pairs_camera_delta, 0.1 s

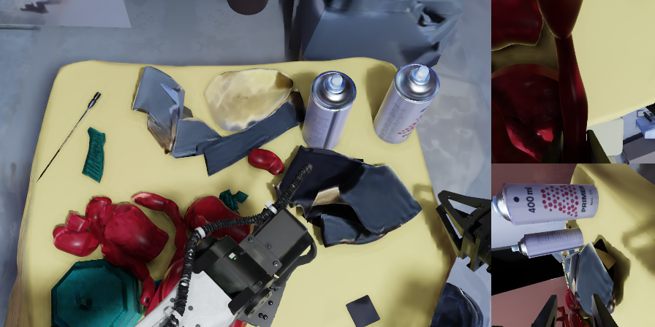R 300 62 893, -56 -58 59, 19 61 77, 33. L -2 189 848, 4 29 96, 93 34 -14, 23. Camera 953, 0 -37 -93

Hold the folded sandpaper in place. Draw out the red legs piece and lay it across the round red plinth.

R: position x=-8 y=-13 z=-43 rotation rx=+1.6 ry=+5.9 rz=-10.5 grip=+1 | L: position x=-14 y=-13 z=-14 rotation rx=+3.8 ry=-1.4 rz=-5.3 grip=-15
